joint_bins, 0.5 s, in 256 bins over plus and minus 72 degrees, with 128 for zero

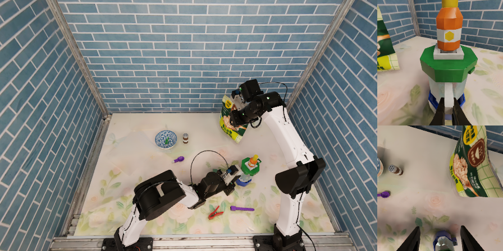R joints 19 116 132 -78 0 0, 442 -156 268, 43 15 -89, 32 -95 -1, 49. L joints -60 120 52 56 1 0, 261 -165 97, 47 -86 -20, -88 -48 0, 10. Camera -112 71 916, 63 -2 -77, -2 -100 1

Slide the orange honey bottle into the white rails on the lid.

128 128 128 128 128 128 140 128 130 128 130 128 128 0
